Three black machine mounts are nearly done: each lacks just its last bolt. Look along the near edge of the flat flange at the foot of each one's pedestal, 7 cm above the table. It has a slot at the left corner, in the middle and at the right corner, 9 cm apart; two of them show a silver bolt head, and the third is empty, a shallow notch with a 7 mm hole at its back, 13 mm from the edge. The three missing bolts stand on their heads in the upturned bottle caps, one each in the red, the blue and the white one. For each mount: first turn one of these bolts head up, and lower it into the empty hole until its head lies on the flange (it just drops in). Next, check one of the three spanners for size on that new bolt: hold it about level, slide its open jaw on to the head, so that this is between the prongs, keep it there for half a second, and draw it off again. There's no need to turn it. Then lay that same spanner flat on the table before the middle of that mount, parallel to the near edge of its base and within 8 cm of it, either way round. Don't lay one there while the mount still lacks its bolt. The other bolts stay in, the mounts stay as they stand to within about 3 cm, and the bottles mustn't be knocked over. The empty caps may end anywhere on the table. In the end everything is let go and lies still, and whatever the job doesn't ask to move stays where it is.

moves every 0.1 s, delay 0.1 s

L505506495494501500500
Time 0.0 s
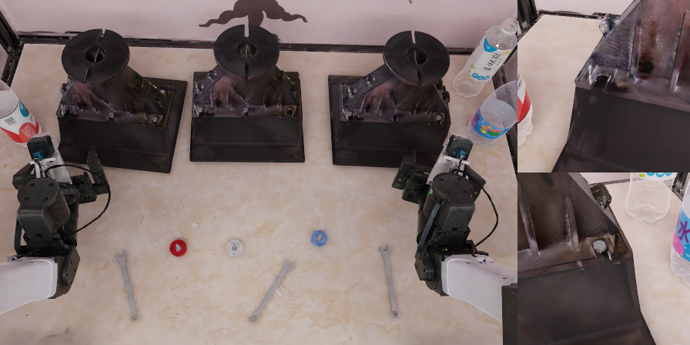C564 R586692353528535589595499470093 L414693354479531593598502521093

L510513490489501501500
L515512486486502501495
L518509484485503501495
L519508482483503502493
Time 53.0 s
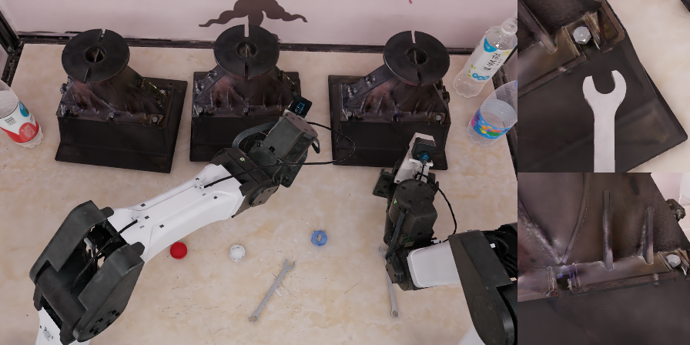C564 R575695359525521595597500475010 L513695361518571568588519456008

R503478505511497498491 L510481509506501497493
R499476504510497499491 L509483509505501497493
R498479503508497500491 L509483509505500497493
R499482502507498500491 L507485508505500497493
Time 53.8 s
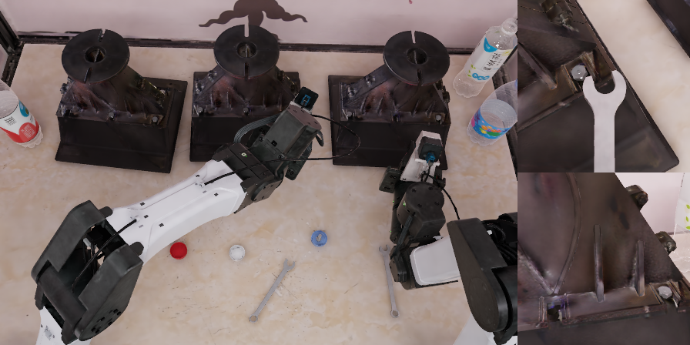C564 R577692361523513596597499476010 L515690363521568570587519455008

R500494500
R500495500
R500497500 L499501499
L498502499
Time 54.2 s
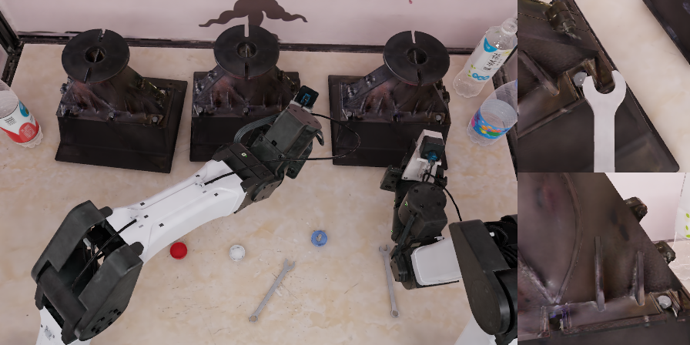C564 R577690361523511597597500477010 L515690364521567571588519456008

L498502499
L499502499
hold
hold
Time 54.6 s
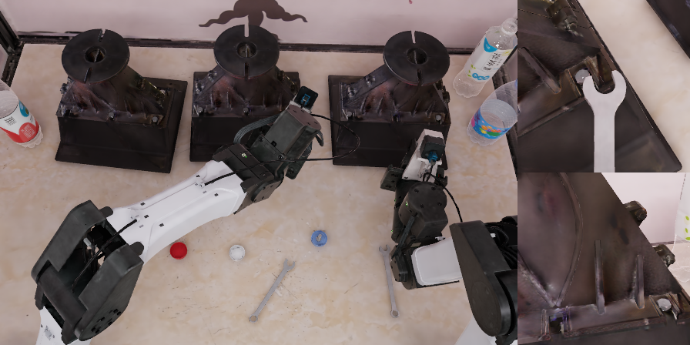C564 R577690361523510597597500477010 L515690364521567571588519456008

hold
R497503519498500500491 L499506506
R494504539496500499491 L499511514
R492499551498500500491 L498513517
R493504551497500499491 L496513520
R494518534495500499491 L497507518
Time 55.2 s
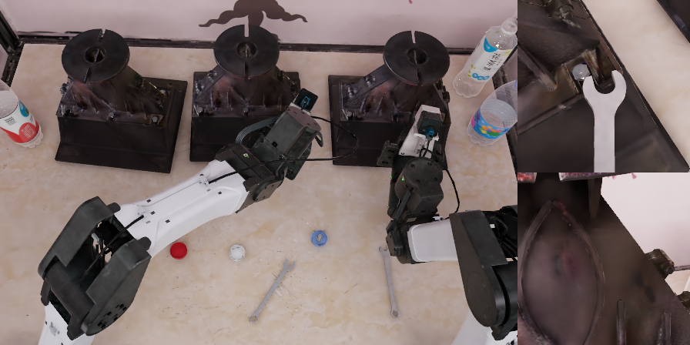C564 R575684373523506597597502477010 L514695365519568570587521456008

R495525522496500499491 L501501515502501496493
R496530511495500499491 L505499510502501496493
R495528507496500499491 L506502507501501496493
R497516506 L504506505
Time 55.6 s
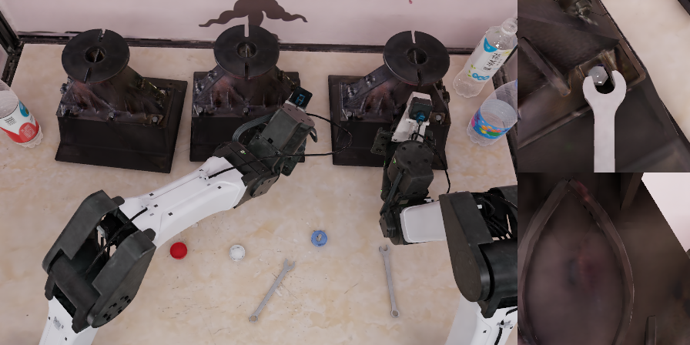C564 R574689379523510597597500477010 L513697368519567571588521457008

R497508506 L503510503
R497504505 L502508502
R497504505 L501507502
R497505504 L501506502
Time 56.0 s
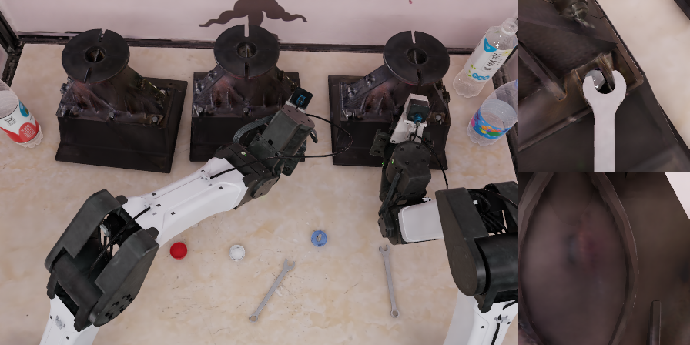C564 R574691379523511597597500477010 L514698369519567572588521457008

R497506504 L501505501
R498506503 L501506501
R498504502 L501506501
L501505501
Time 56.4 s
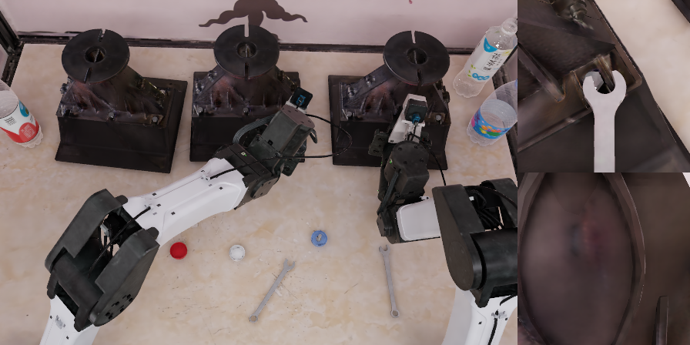C564 R574693380523511597597500477010 L514698369520567572588521457008

L500504501
L499502501
L499502501
hold
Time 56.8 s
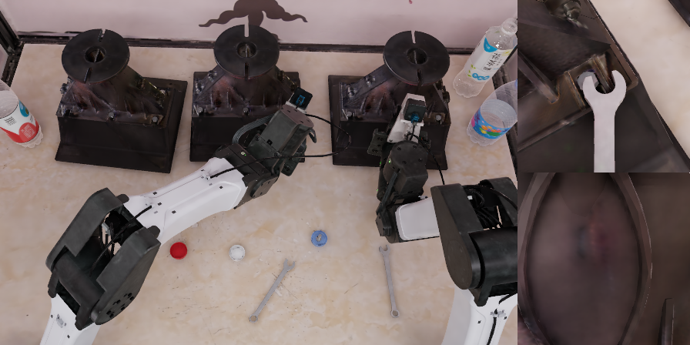C564 R574692381523510597597500477010 L514699369521567571588519456008

L499502500
L499502499
L499502499
L499502499
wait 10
R500500499501500505491 L497501501
R500499499502501509491 L495502502499499499493
R500504499502501509491 L492501502499498498493
R500508499502500507491 L490502502498497497493
R500510499501500504491 L488502501498496497493
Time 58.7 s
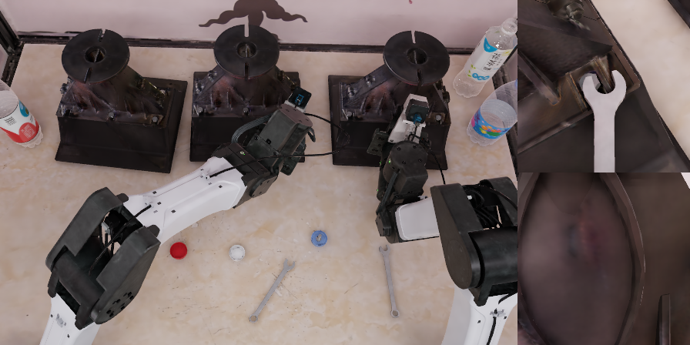C564 R574693381523510597597504476010 L514699370522567571588518456008

R500508499 L486502500498496497493
R499506499 L487502498498496498493
R499506499 L487501497497496499493
R498507499 L488502496495493496493
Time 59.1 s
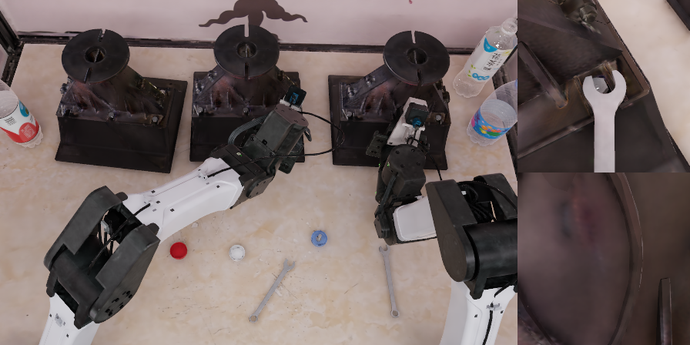C564 R574694381523509597597506476010 L514699371523565572590514459008

R497508500 L490503496494490493493
R497509500 L491503496493488491493
R497510500497500502491 L492503496493486490493
R496511499497500502491 L492503497494489493493
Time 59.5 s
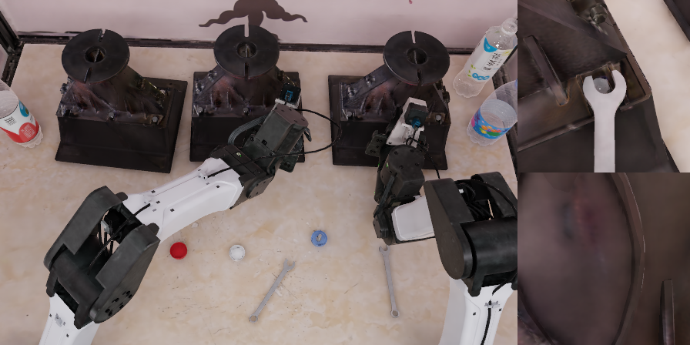C564 R574694381524507597597507476010 L514699371524565572593505465008

R496512499497500502491 L493503498495492497493
R495513500497499501491 L496501501496495500493
R495513500496498501491 L500496505498497501493
R498513501496498501491 L499496505
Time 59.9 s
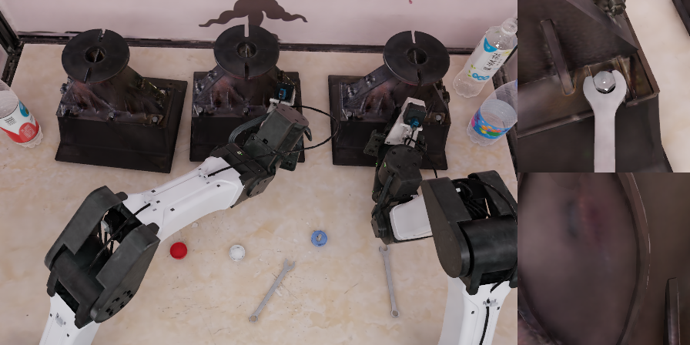C564 R573695381524507597597507475010 L514700370523567571596498471008

R502512502496499501491 L499497504
R502513503496499499491 L498497503
R501513503495499498491 L498497503
R500511503496498496491 L498497503
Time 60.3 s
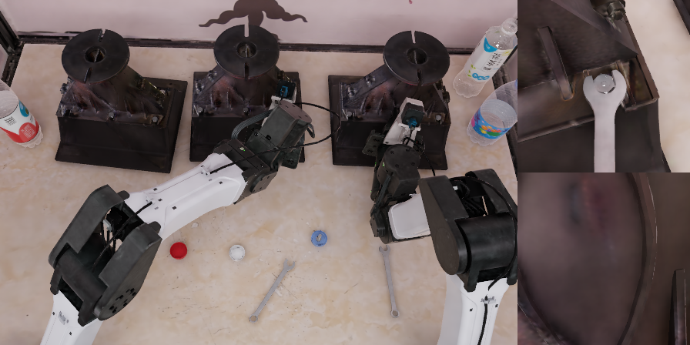C564 R573697382524508597597507475010 L514699371522568570596499471008

R499507503497498495491 L498497503
R499505502497498495491 L498497503
R499503500497498496491 L498497502
R500504500497499497491 L498497502
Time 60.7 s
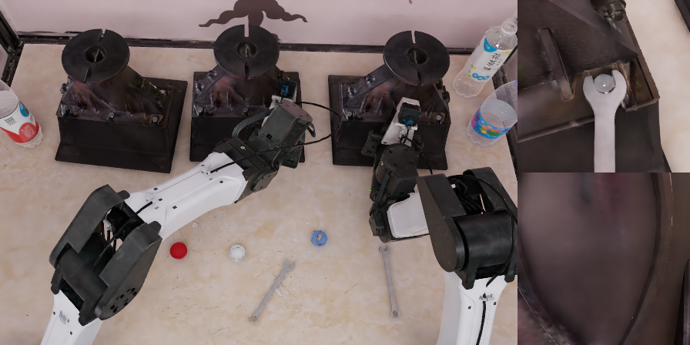C564 R573698383524509597597503476010 L514699371521568570596499471008

R500504500498499497491 L498497502
R501504500498499498491 L498498502
R501504500 L498498502
R500504500 L498498502
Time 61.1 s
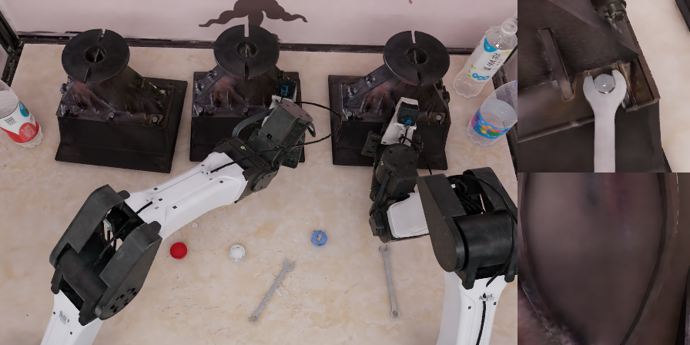C564 R573698383524509597597501476010 L514699371521568570596499471008

R500504500 L498498502
R500504500 L498498502
R500504500 L498498502
R500504500 L499498502
R500504500 L499498502
R500504500 L499498501
R500504500 L499498501
R500504500 L499498502
R500504500 L499498501
R500504500 L499498501
R500504500 L499498501
R500504500 L499498501
R500504500 L499498501
R500504500 L499498501
R500504500 L499498501
R500504500 L499498501
R500504500 L499498501
R500504500 L499498501
R500504500 L499498501
R500504500 L499498501
R500504500498499500514 L499496496
R500504500498499500511 L499495490
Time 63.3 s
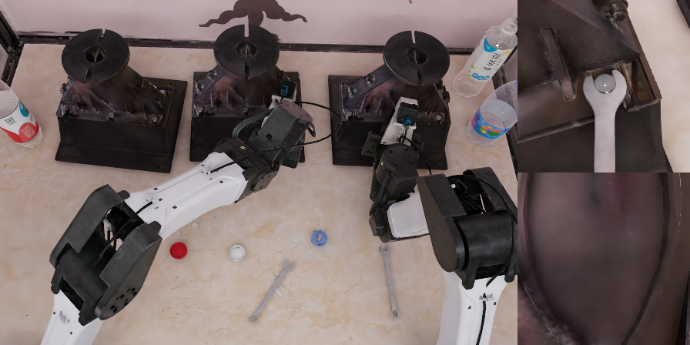C564 R573698383524509597597500476010 L514699371521568570596499472008

R499502494498500500509 L504487480501501497493
R497500489 L509478470500504495493
R495501478495500500500 L508477463500519494493
R494502468492499499500 L509479461501535492493
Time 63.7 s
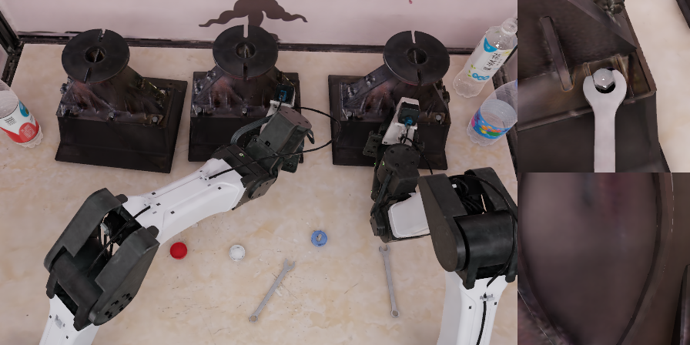C564 R573698382524509597597500476021 L513699368521567571596499472008

R487505459485497498500 L507491463501549492493
R482505455479495497500 L510498468501558491493
R481502455476493497500 L511504466501564491493
R482501457475493497500 L511507459501569490493
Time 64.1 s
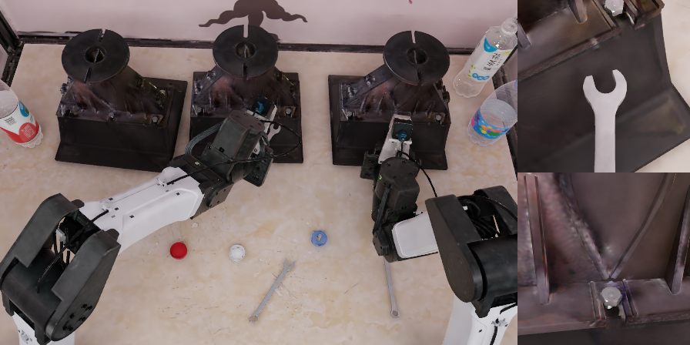C564 R569701370519526595598493482021 L503702362540570559584498446008

R483507455472493497500 L510505456501571489493
R483516452468492497500 L508506454501571488493
R482519445464491496505 L508516459502566491493
R482517442461491496505 L509522465504561491493
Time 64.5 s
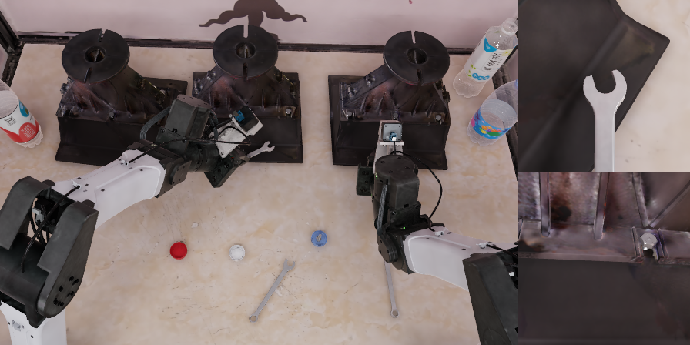C564 R562699359512548587599487494021 L495707360564570531547497412008

R479510440460490496505 L515520470505546491493
R477505437459489497500 L519514475505533490493
R477503431456488496500 L522506475503522490493
R477503427454488496500 L522508474498517491493
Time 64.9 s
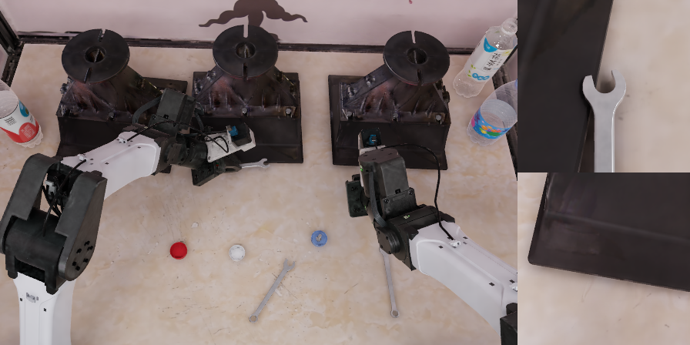C564 R554700345504576565598485513027 L493715360570570514515504401008

R476500426454488496505 L521507474495514491493
R476500426454488495505 L520506474494512491493
R474508433456488494505 L519506473493511492493
R473511440459488494500 L519506473492511493493
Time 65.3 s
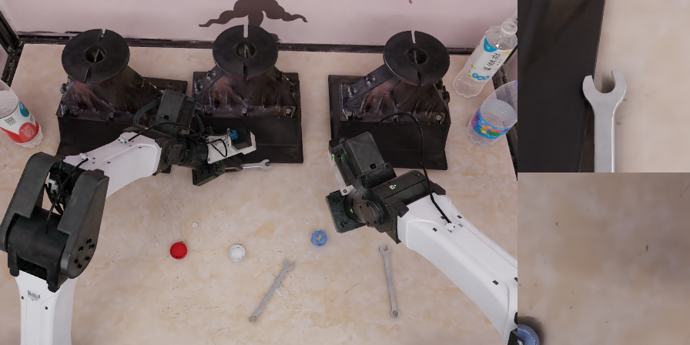C564 R543698330498595530594492533031 L493716361572568513511508401008

R479519461472492496500 L519505473492511493493
R486523480484496498500 L519505473492511493493
R496521490492499498500 L516505475492509493493
R499517494496500498500 L514503478493508494493
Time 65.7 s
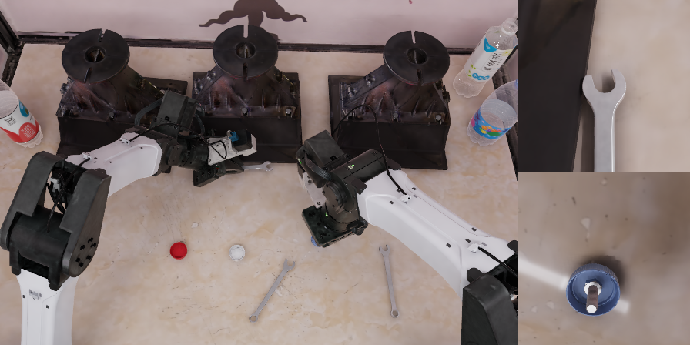C564 R535704321499600503590500543033 L494717359573567510508506401008

R500510495 L511497484495506494493
R500506495 L506496490496503496493
R501504495 L503496493497502496493
R501504494 L503496494497501497493
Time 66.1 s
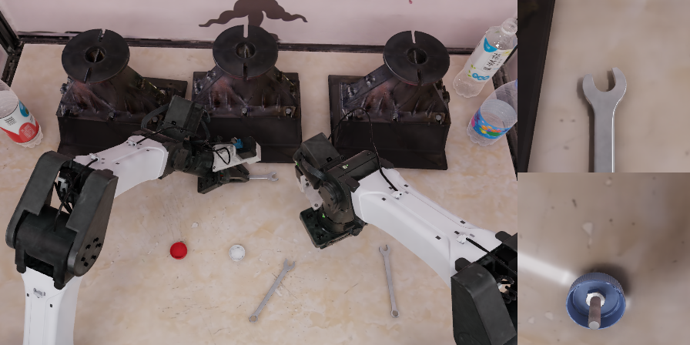C564 R535707321499600501590500543033 L497718355575566504503502400008

R501504494 L502496496498501497493
R501504494 L502497498
R501502495 L501497500
R501501497 L500497502
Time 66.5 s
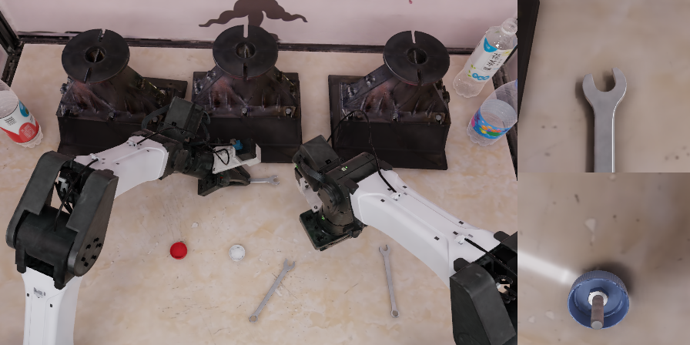C564 R535708320499600501590500543033 L497718353576565501502500400008

R501500499 L500498503
L500498503
L500498503
L500498503
